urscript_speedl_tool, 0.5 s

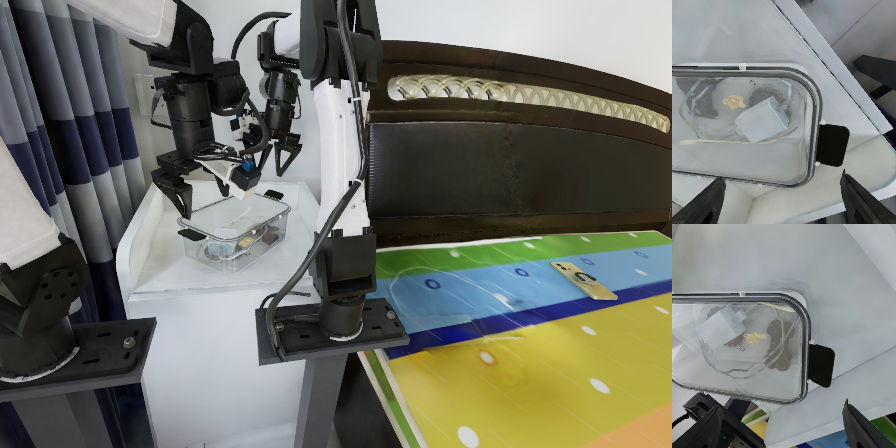R -117 214 645, -11 98 -16, 44 19 88, 82. L -194 232 493, 6 99 13, -44 14 -89, 82. Camera 440, 6 45 89, 99 -14 0

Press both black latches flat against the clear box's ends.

speedl(in_tool([0.002, -0.003, 0.014, 0.00, 0.00, 0.00]), a=5) # right
rq_move(26) # right
speedl(in_tool([0.000, 0.001, 0.001, 0.00, 0.00, 0.00]), a=5) # left
rq_move(27) # left
